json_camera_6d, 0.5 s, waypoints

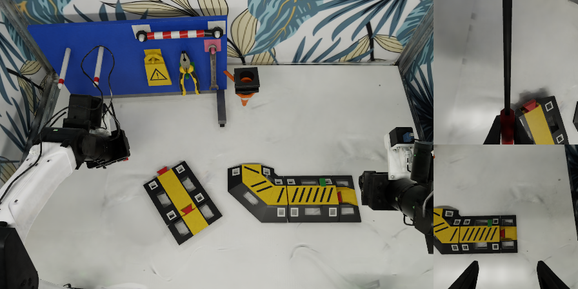R 330 76 680, 3 -12 99, 100 1 -3, 63. L -235 17 836, 19 8 98, 94 -30 -16, 12. Camera 861, -2 -48 -88
{"right": {"position": [0.330, 0.076, 0.680], "rotation": [0.002, -0.993, -0.122, 1.000, 0.006, -0.028], "gripper": 0.063}, "left": {"position": [-0.235, 0.017, 0.836], "rotation": [-0.283, -0.950, 0.129, 0.940, -0.301, -0.158], "gripper": 0.012}}

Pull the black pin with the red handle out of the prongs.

{"right": {"position": [0.330, 0.075, 0.680], "rotation": [0.002, -0.993, -0.122, 1.000, 0.006, -0.028], "gripper": 0.064}, "left": {"position": [-0.160, 0.002, 0.912], "rotation": [-0.686, -0.608, 0.400, 0.726, -0.613, 0.312], "gripper": 0.000}}
